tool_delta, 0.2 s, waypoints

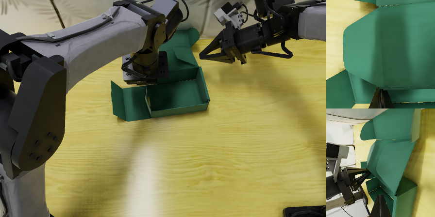R 109 534 396, -84 54 1, 54 84 9, 0. L -36 578 347, -3 99 14, 100 1 10, 2. Camera 635, 1 91 42, 100 -1 0

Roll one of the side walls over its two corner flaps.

R458500498502494503500 L494499508500498500498
